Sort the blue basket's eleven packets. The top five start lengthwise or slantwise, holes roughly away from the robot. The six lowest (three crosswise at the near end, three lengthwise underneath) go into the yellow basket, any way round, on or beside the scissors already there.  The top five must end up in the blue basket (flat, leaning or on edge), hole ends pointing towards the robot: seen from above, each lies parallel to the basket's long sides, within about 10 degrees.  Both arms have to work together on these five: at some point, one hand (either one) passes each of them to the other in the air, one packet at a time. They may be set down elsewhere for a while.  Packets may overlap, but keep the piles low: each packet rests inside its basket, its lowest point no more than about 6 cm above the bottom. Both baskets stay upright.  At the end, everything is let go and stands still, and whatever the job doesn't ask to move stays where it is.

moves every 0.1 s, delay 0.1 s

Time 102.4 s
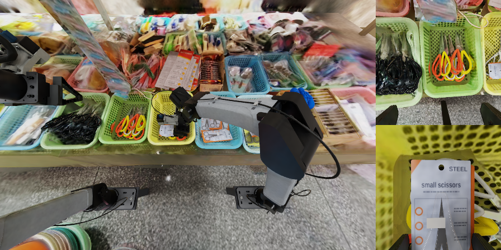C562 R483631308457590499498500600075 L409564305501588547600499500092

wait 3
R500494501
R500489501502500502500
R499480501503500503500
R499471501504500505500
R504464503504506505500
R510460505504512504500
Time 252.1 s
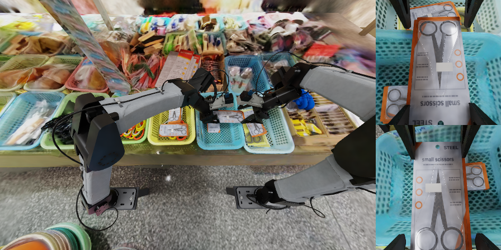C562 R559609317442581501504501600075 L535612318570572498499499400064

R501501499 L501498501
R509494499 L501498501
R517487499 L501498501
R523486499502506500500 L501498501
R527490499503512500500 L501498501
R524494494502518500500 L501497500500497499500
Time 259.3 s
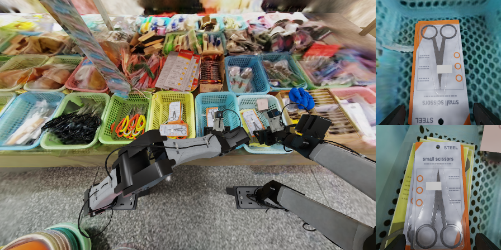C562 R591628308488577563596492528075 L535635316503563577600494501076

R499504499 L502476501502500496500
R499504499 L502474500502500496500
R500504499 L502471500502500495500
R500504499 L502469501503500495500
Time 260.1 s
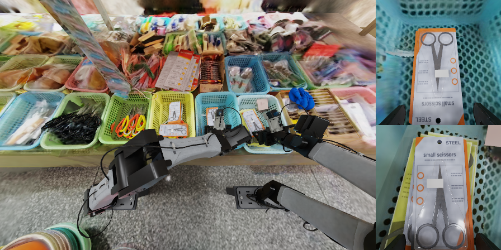C562 R591630308488578562596493528075 L535631316504563578600492501076

L500480500502500497500
L500480500502500497500
L500480500502500497500
L500484500502500497500
L499492499
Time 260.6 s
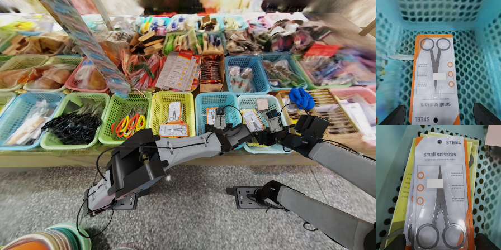C562 R591630308487578562596494528075 L536626316507561579599488500076

L497501499
L497506500
L499504501
hold
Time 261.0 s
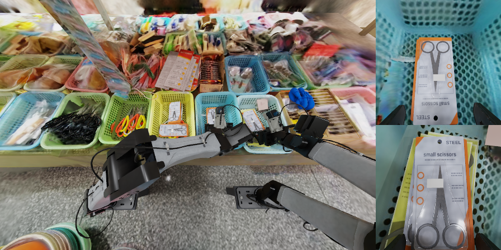C562 R591630308487578562596494528075 L535625316507561579599489500076

hold
hold
hold
L500502500
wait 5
R500499501501500500494
R500499501501500500494
R500499501500500500488
R500499501500500500488
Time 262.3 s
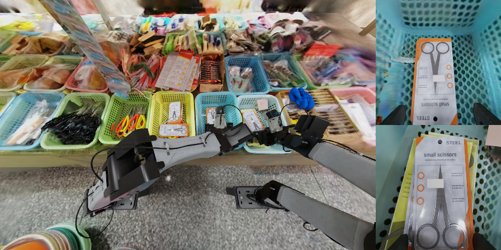C562 R591630308487578562596494528065 L535625316507561579599489500076

R501499501500500499488
R501499501500500499488
R501499500500500499494
R501499500500500499494
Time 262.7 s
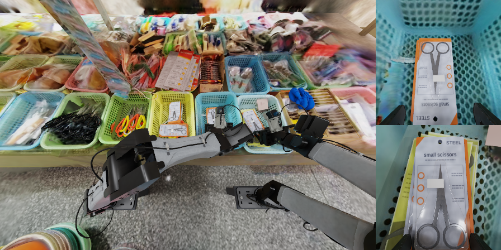C562 R591630308487578562596494528063 L535625316507561579599489500076

R500493501503500499494 L500495500499508501500
R499486501506500498504 L501489500499516501500
R497476501510500497500 L499483498499523502500
R495470501513500497500 L501471498498527501500
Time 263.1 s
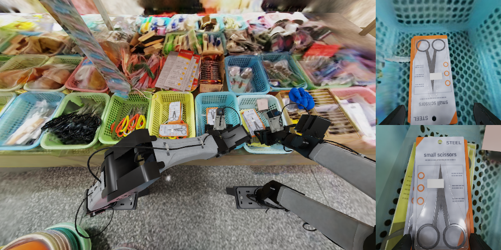C562 R591626309489575566596490527063 L537627315515560578599489489076

R492472498513500499500 L500465501498528501500
R489476496511500500500 L501467501498529501500
R489488495506499502500 L501479499498522501500
R491498495502499502500 L502488497498515501500
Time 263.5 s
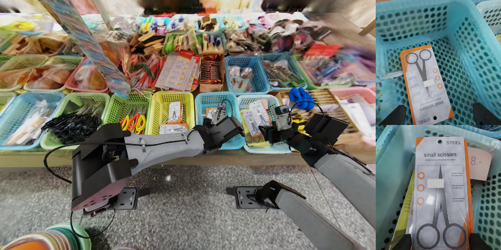C562 R591614310493564577595481525063 L536618316533561572594489467076

R492507494499499503500 L502493496498509500500
R493507495 L501492497499505499500
R493507495 L499491499499503498500
R493507495 L499491499499503497500
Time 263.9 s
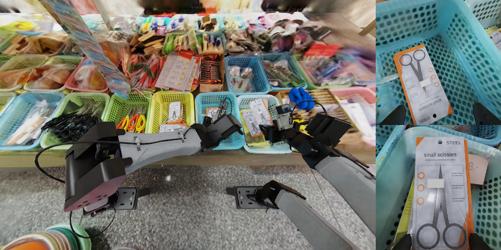C562 R590615309492564576595482525063 L537619315536562570592491461076

R494505496 L499491500499502497500
R496502498 L500491502
R498501499 L500494502
hold
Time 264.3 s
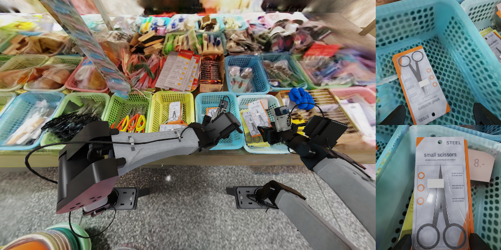C562 R589616308491564576595484525063 L537617315539562569591489459076

hold
hold
hold
R498496501500497500500 L498498501500503501500
R495492502499493500500 L496497501500506501500
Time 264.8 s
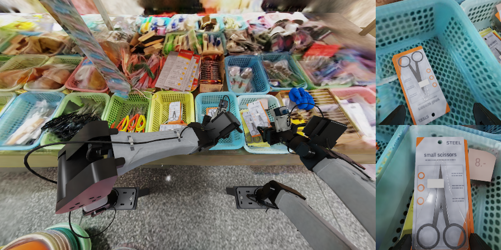C562 R588616308490565575595485526063 L537617315539562568590488459076

R492484504498488500500 L493495501499511502500
R493472510500483499500 L493495501499515503500
R492464515502479498500 L493495500499519504500
R490463516502476497500 L493495498498523505500
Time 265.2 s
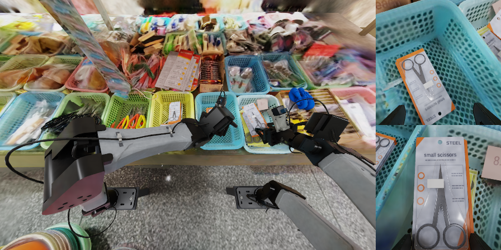C562 R584614307477570567591492540063 L534614317545563563586489450076

R488467516502474497500 L493495496498525506500
R488470516503473497500 L493495495498527506500
R486478516503473497500 L493497494499528506500
R483484516503472496500 L493497493499528506500
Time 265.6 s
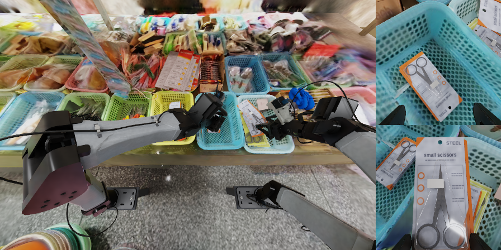C562 R579607309461573555579497561063 L530610319554567551573492432076

R481488516502472496500 L494497492499529506500
R482490516502472496500 L496493493500529505500
R483491516503472496500 L498486496502529502500
R483492516503472496500 L501479499503529500500
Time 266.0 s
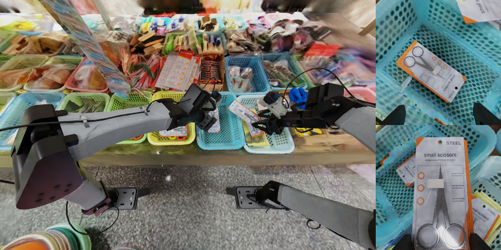C562 R572606311448576538559500580063 L524612318558574534555495417076

R483493515503473496500 L501479499503529500500
R484495516503473497500 L503480499504529500500
R485499515503473497500 L508485499504529500500
R486503515503473496500 L512493498503529500500
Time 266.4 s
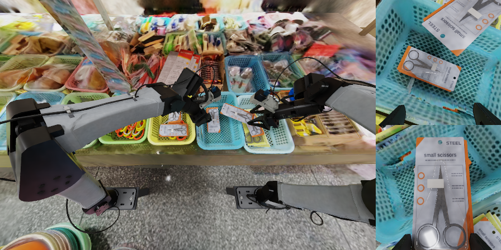C562 R566606313441578520536503593063 L521604318563575519532497405076

R489505513504476496500 L520505498502526500500
R494505512504481496500 L522513497500521500500
R498505510503485496500 L522515497499517500500
R500504509503488496500 L519513497499513500500
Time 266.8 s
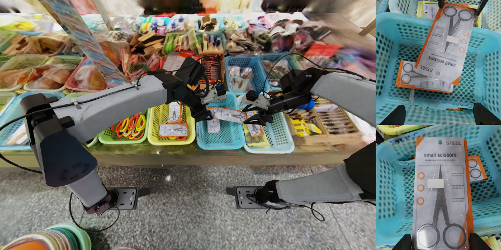C562 R561607314439579507516503599063 L525603318565575508512500401076

R500504508503491497500 L518512497499510500500
R501503507502492497500 L517512496498508500500
R501503507501493497500 L517514496497508500500
R501503508501493497500 L517515496497507500500
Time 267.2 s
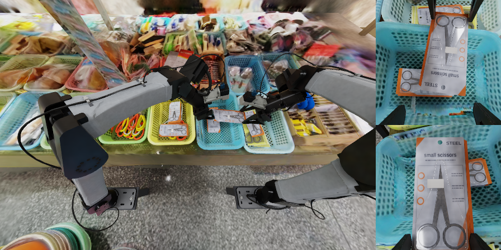C562 R560608315440580503509502600063 L527602319566575505506501400076

R501504508501494498500 L518516495497507500500
R502503507502495498500 L515515494497506501500
R503502506502496498500 L513514493497505501500
R503501506502497498500 L512514492497505501500
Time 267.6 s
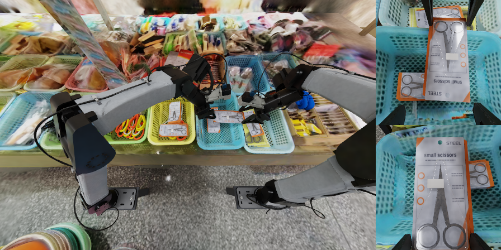C562 R560609315441581501505502600063 L529603320566575503503502400076

R503501506 L511514492496504500500
R503500506 L511515493496504500500
R502501505 L511515493496503501500
R501501502 L509513494497503501500
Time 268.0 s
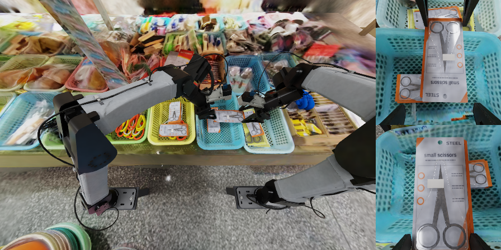C562 R561609317442581501503501600063 L531605319566575501501500400076

L505507495
L502500499
L501498501
hold
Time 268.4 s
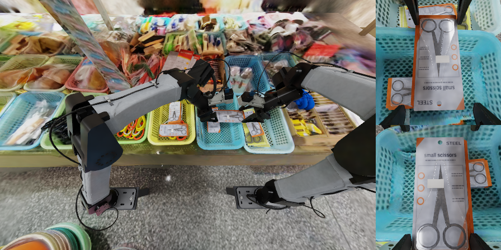C562 R561609317442582501503501600063 L532606318566575498499499400076

hold
L499502500
hold
L499502500
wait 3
L502505500
L505509500
L506510500501500499500
L508509500
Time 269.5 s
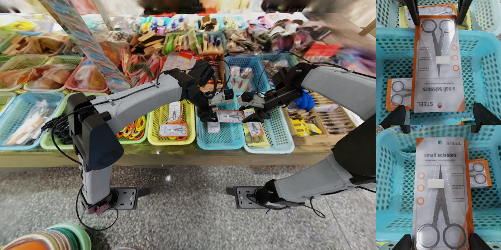C562 R561609317442582501503501600063 L533607318567575498499499400076

L505508497
L503512496
L503514497
L503516497499499501500
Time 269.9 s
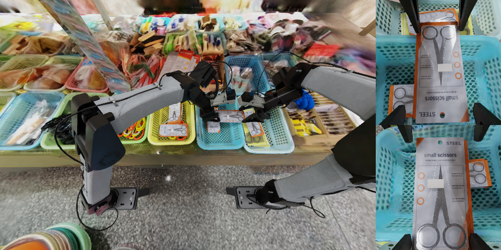C562 R561609317442582501503501600063 L535608318568573499498501400076

L502514498
L500511497
L499509498
L499508498
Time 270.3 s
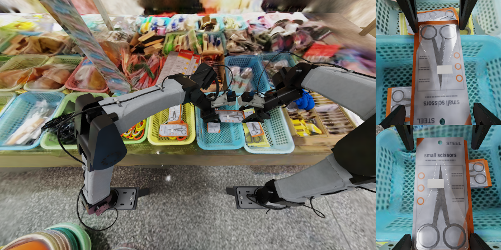C562 R561609317442582501503501600063 L536609318568573499497502400076

L499508498
L499508498
L499507498
L499504499
L499502501
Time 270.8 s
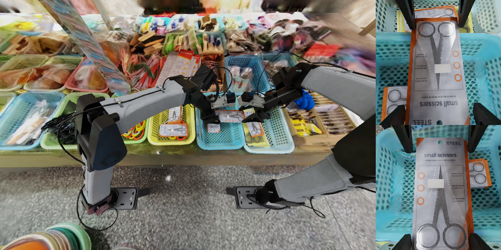C562 R561609317442582501503501600063 L536611317568574498498500400076

hold
hold
hold
L500499501501500500494
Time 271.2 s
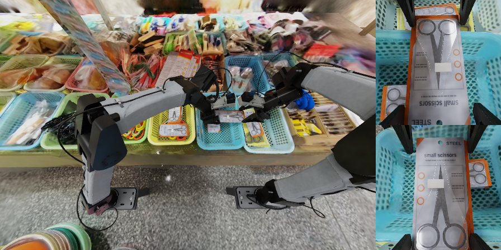C562 R561609317442582501503501600063 L536611318567574499499500400076

L500499500500500500494
L500499500500500500488
L500499500500500500488
L500499500500500500488
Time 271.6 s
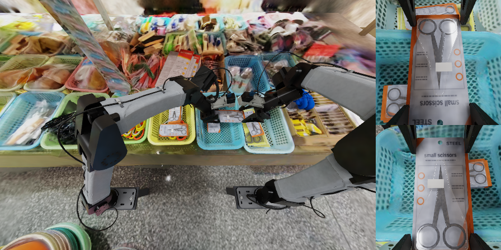C562 R561609317442582501503501600063 L536611318567574499499500400064

L500499500500500500488
L500499500500500500494
L500499500500500500494
L500499500500500500494
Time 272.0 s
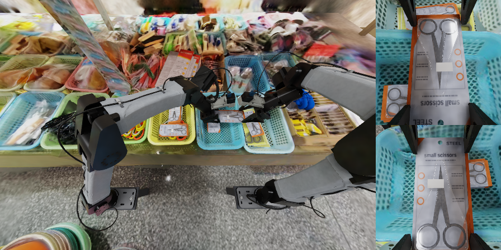C562 R561609317442582501502501600063 L536611318567574499499500400064

L500499500500500500504
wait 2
R500500501500500500514
R500500501500500500513
R500500501500500500507
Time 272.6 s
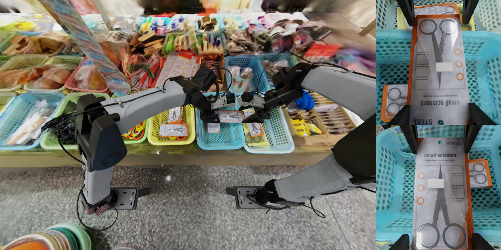C562 R561609317442581501502501600075 L536611318567574499499500400064

hold
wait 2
R508493500
R515486499
R521485499501507501500
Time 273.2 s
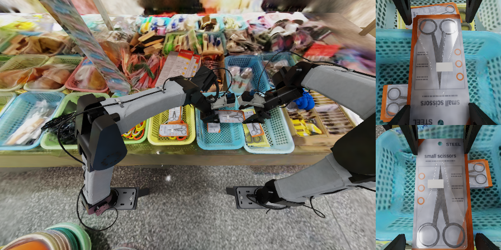C562 R561607316442581499502503600075 L536611318567574499499500400064

R526488499503513501500
R524492495503519501500 L501498500500497499500
R518492491503522501500 L501496500500493499500
R515493487502525502500 L500495499500488499500
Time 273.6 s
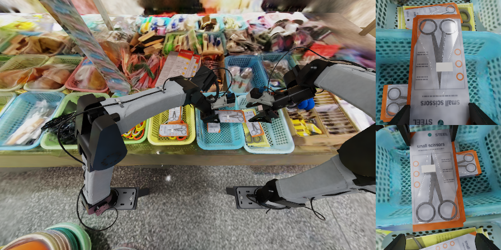C562 R568605317443581511516498599075 L537611318568574501501501400064

R515495487500527503500 L497494497498483500500
R516497486499528503500 L496484497499478499500
R516498486499528503500 L497472500500475497500
R516499485499528503500 L496470501501473496500
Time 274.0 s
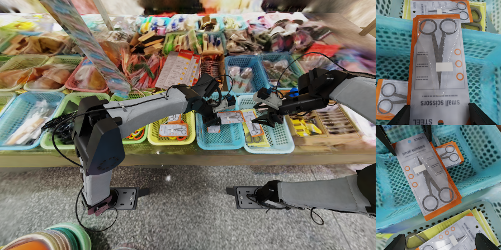C562 R573604315447580529541494591075 L537614317565575511518498402064

R517499485499528503500 L495474502501471496500
R518501486499529503500 L493481502500470497500
R519502486499529502500 L492485502499470498500
R520505485498529502500 L491486504500470497500
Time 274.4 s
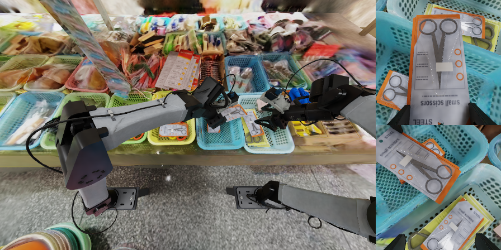C562 R578603313455577545563492577075 L538611316562574526542497409064

R521506485498530501500 L491484505502469496500
R520514485498530501500 L491482505502469496500
R520521485498530501500 L491481505503469496500
R520533485497531501500 L491481506503469495500
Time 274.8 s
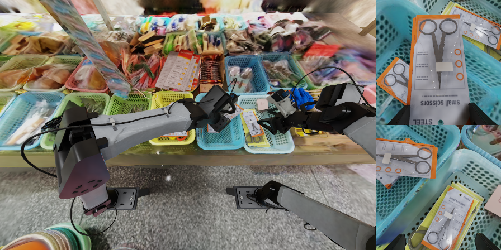C562 R582605312467575558581490558075 L539612315552574541564497424064

R519542486497531501500 L490481507504469495500
R518544485496530501500 L490482507504468495500
R516543485496528501500 L491483507504468495500
R514535487497524500500 L494490509505468494500
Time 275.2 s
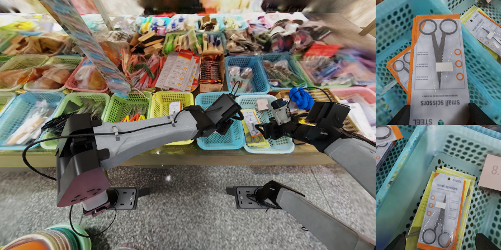C562 R587616310484574565593490534075 L537611314540574555583497444064

R511530488497520500500 L495503510505468494500
R509519490497515499500 L493522509504468497500
R507512491498510499500 L492532508504469498500
R506507492499507499500 L493530508505470497500
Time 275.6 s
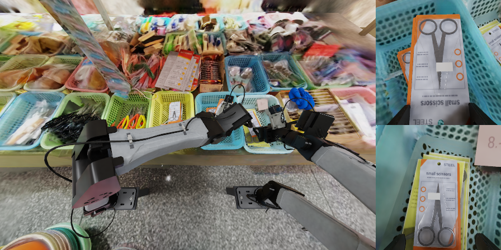C562 R589622309492575566597492522075 L537617314525572565595496469064

R505506493499505499500 L493523508506471496500
R504505493499504498500 L494509509506478496500
R504505493499504498500 L495504509506481495500
R504504495500503498500 L496504509506483496500
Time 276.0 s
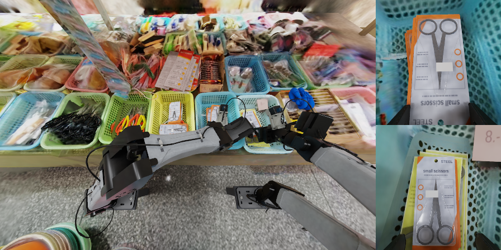C562 R589623308494576565598491519075 L536626314510571570599496489064

R503502497 L497502508506487497500
R501501499 L497506505505491498500
L496506504504495499500
L497506505504496500500
